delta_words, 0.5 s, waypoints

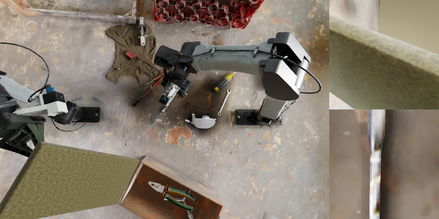R 23 673 186, -19 95 -26, -85 -2 53, 59. L -269 339 -43, 68 6 -73, 4 -100 -4, 0. Camera 715, -2 99 16, 100 2 0

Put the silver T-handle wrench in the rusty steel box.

R right 6 down 31 near 10 tipnear 1 cw 1 tipright 3 close 1 L tipaway 0
